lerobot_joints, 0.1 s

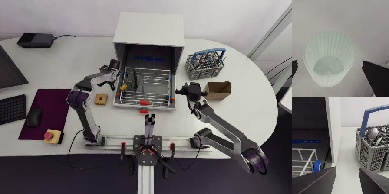R joints 29 52 22 5 29 13, 300 -232 192, 92 -7 -38, -7 -100 0, 30. L joints -14 104 60 -20 -30 -48, 411 282 88, 51 40 -76, 63 -77 1, 83. Camera -188 14 920, 48 0 -88, 2 -100 1
{"right_j1.pos": 28.7, "right_j2.pos": 52.3, "right_j3.pos": 21.9, "right_j4.pos": 5.1, "right_j5.pos": 29.2, "right_j6.pos": 13.4, "right_grip.pos": 33, "left_j1.pos": -13.9, "left_j2.pos": 104.2, "left_j3.pos": 60.3, "left_j4.pos": -19.7, "left_j5.pos": -29.9, "left_j6.pos": -48.4, "left_grip.pos": 93}

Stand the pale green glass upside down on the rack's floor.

{"right_j1.pos": 28.7, "right_j2.pos": 52.3, "right_j3.pos": 21.9, "right_j4.pos": 5.1, "right_j5.pos": 29.2, "right_j6.pos": 13.4, "right_grip.pos": 34, "left_j1.pos": -12.8, "left_j2.pos": 106.3, "left_j3.pos": 59.5, "left_j4.pos": -16.4, "left_j5.pos": -29.3, "left_j6.pos": -47.3, "left_grip.pos": 94}
